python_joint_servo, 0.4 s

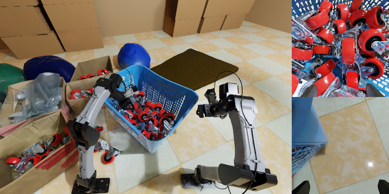R joints -13 78 98 -83 -7 -11, 279 -350 297, 46 2 -89, 1 -100 -2, 92. L joints -19 120 133 -87 32 41, 385 81 250, 5 -58 -81, -91 -36 20, 67. Camera -90 13 833, 68 -4 -73, -4 -100 1
right.servo_j([-0.221, 1.357, 1.712, -1.457, -0.123, -0.195])
right.gripper.move(0.092)
left.servo_j([-0.331, 2.091, 2.327, -1.515, 0.565, 0.710])
left.gripper.move(0.067)

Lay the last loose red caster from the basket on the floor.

left.servo_j([-0.316, 2.108, 2.272, -1.485, 0.605, 0.763])
left.gripper.move(0.069)
